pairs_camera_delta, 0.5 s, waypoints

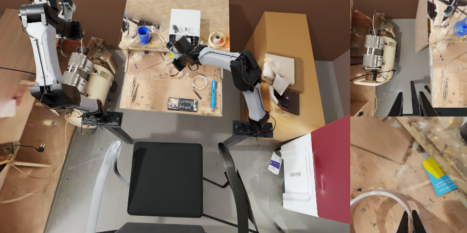R 6 -301 1071, -39 -9 92, 68 -70 21, 7. L -411 -347 804, 1 -18 98, 100 7 0, 23. Camera 985, 1 -30 -95

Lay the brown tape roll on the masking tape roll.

R: position x=+99 y=-26 z=-80 rotation rx=-1.6 ry=+3.3 rz=-2.4 grip=-7 | L: position x=+0 y=+0 z=+0 rotation rx=+0.0 ry=-0.1 rz=+0.0 grip=+1
